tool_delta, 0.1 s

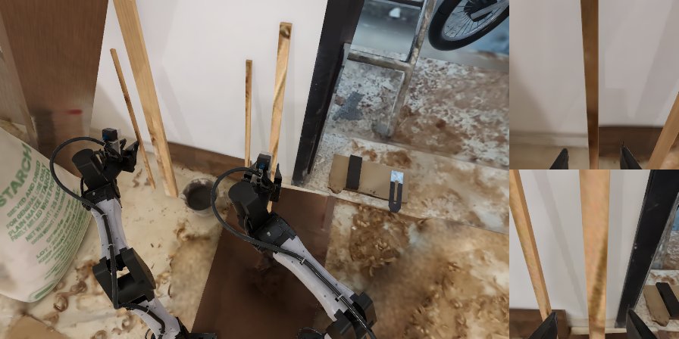R 25 808 432, 24 23 94, 97 -1 -24, 51. L -402 899 565, 24 28 93, 97 -2 -25, 38. Camera 1186, -1 89 46, 100 1 0

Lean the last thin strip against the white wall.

R500500498500500500501 L507502492500501501501
